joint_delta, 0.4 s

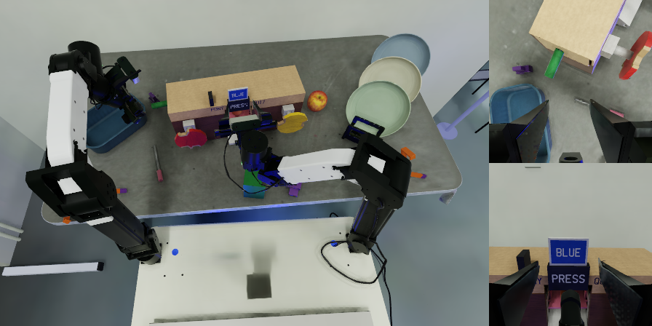R joints 61 100 52 50 53 -2, 348 22 224, 99 14 0, 14 -99 -1, 69. L joints 10 93 99 -74 18 64, 362 314 224, 37 -24 -90, -81 -56 -18, 49. Camera -150 31 819, 47 -1 -88, -5 -100 -1

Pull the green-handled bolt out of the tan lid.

R502498500504504498501 L493590573492528637501
